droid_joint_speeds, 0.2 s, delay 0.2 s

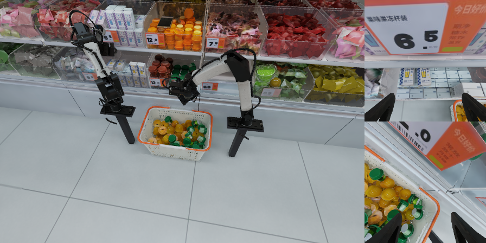R joints 88 110 74 -51 39 45, 116 -46 453, 63 3 -77, 53 -75 40, 72. L joints 41 40 65 -67 34 26, 192 442 686, 83 -2 -55, -2 -100 1, 94. Camera -677 -130 1198, 62 10 -78, 15 -99 -1

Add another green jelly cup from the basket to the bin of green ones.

[0.04, 0.17, -0.23, 0.39, -0.17, 0.49, 0.22, 0.00, 0.00, 0.00, 0.00, 0.00, 0.00, 0.00]
